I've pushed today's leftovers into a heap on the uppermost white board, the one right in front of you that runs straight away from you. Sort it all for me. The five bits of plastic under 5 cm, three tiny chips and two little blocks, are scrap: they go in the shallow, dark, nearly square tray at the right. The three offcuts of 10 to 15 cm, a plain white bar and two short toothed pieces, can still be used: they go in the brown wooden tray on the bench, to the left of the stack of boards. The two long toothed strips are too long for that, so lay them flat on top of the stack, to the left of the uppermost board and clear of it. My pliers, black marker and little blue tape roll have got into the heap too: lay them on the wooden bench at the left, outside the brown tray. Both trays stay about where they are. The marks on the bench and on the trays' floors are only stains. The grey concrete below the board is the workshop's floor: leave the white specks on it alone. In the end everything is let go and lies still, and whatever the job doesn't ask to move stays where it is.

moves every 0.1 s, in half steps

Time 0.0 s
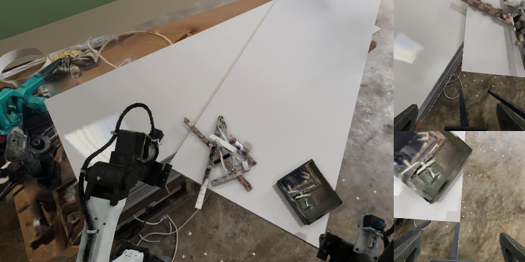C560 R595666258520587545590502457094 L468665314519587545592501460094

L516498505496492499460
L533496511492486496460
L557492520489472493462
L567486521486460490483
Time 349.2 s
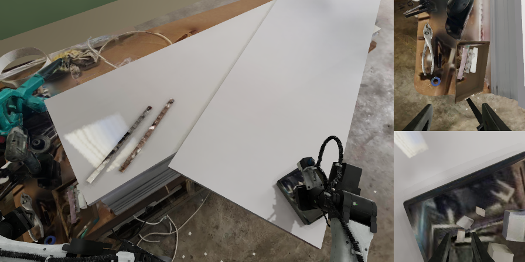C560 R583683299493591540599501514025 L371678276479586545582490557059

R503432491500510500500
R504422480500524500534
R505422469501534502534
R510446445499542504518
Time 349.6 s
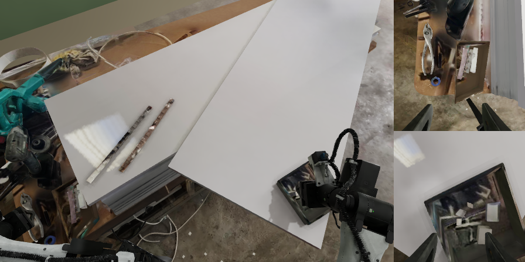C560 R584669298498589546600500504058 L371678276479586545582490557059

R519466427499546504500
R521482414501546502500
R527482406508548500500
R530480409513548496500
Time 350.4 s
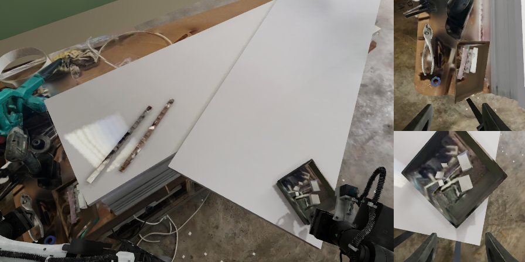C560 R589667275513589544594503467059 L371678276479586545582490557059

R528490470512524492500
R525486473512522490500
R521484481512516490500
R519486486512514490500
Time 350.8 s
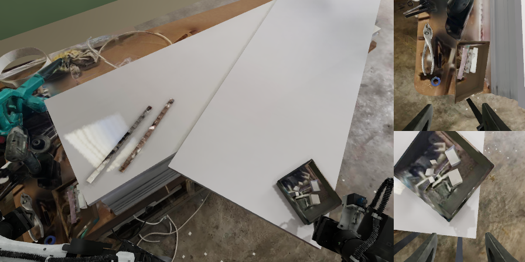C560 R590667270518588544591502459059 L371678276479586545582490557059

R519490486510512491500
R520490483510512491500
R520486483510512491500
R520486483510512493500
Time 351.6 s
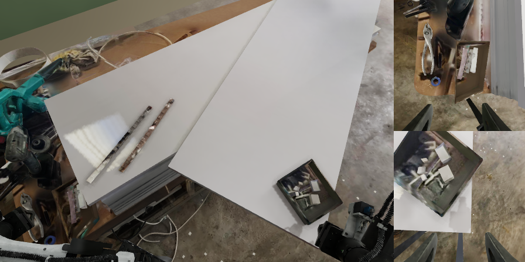C560 R592667266521587544589502454059 L371678276479586545582490557059

R511490501508504493500
R511490501508504493500
R511490501508504493500
R509490501506504494500
R507490502505502494500
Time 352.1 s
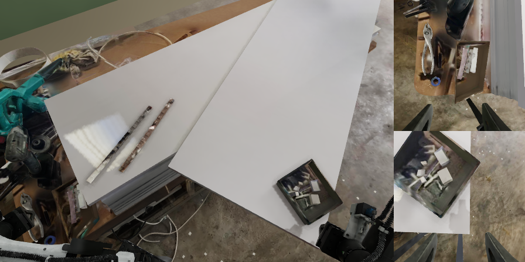C560 R593666266523585547588502453059 L371678276479586545582490557059

R505496503
R504498501
hold
hold
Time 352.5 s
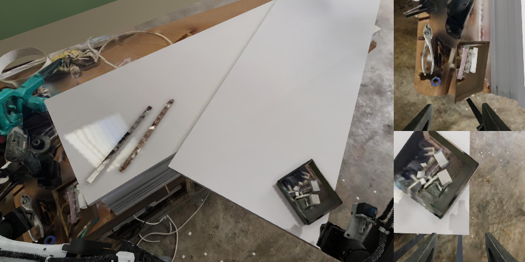C560 R593665266524585547588501453059 L371678276479586545582490557059

hold
hold
hold
hold
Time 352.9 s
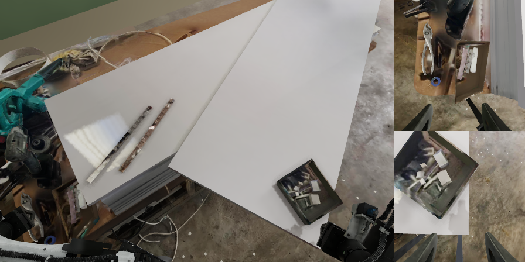C560 R593665266524585547588501453059 L371678276479586545582490557059

hold
hold
hold
hold
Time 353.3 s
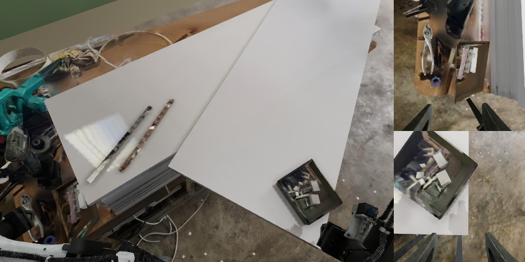C560 R593665266525585547588501453059 L371678276479586545582490557059

hold
hold
hold
hold
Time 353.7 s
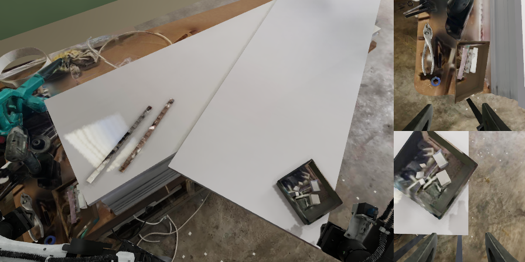C560 R593665266525585547588501453059 L371678276479586545582490557059

done
